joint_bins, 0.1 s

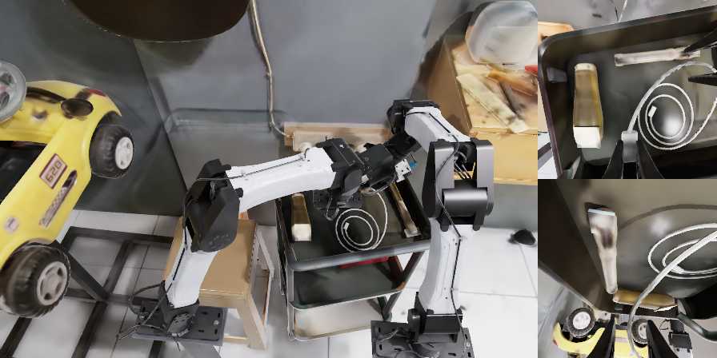R joints 5 116 93 -70 -34 76, 362 -138 100, -11 56 -82, -95 -29 -7, 30. L joints -60 117 106 -70 -22 -64, 273 -68 137, 40 6 -91, 10 -99 -2, 13. Camera -247 -16 887, 60 11 -79, 10 -99 -6

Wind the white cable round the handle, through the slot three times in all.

128 128 127 129 127 128 80 128 128 128 128 128 128 0
